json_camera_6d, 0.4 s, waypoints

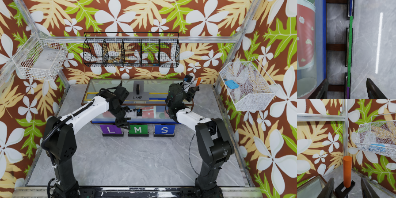R 245 -75 854, 74 -52 42, 67 57 -47, 43. L -108 135 872, 35 58 73, 2 78 -63, 56. Camera 895, 0 -63 -77
{"right": {"position": [0.245, -0.075, 0.854], "rotation": [-0.004, -0.636, -0.771, 0.671, 0.571, -0.474], "gripper": 0.043}, "left": {"position": [-0.108, 0.135, 0.872], "rotation": [0.936, -0.235, -0.260, 0.020, 0.776, -0.630], "gripper": 0.056}}

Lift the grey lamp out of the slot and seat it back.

{"right": {"position": [0.245, -0.075, 0.854], "rotation": [-0.004, -0.636, -0.772, 0.671, 0.571, -0.474], "gripper": 0.043}, "left": {"position": [-0.103, 0.083, 0.829], "rotation": [0.815, -0.545, -0.198, 0.395, 0.772, -0.497], "gripper": 0.056}}
